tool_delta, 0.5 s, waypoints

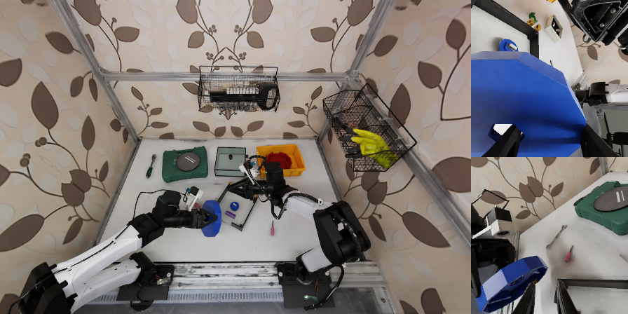R -10 700 404, -97 21 8, 19 55 81, 24. L -95 724 288, 85 49 21, 53 -78 -33, 60. Camera 885, 0 78 63, 100 0 0

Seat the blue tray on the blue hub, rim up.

R464457461527514450500 L549545530448517506490
